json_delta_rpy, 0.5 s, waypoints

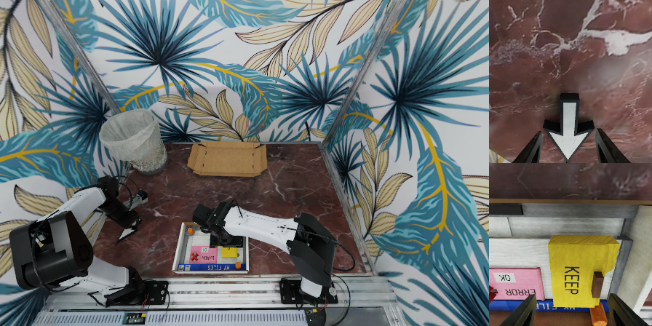R 149 -11 76, 0 0 -100, 0 -100 0, 71. L 244 406 41, -1 0 -100, -50 -87 1, 51. Camera -38 -64 798, 62 -1 -78, -1 -100 1

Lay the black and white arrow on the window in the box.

{"right": {"position": {"x": 5.4, "y": -55.4, "z": 59.6}, "rotation": {"roll": 0.2, "pitch": -1.5, "yaw": 0.1}, "grip": 0.65}, "left": {"position": {"x": 1.1, "y": 1.4, "z": -23.8}, "rotation": {"roll": 0.4, "pitch": -0.4, "yaw": -0.7}}}
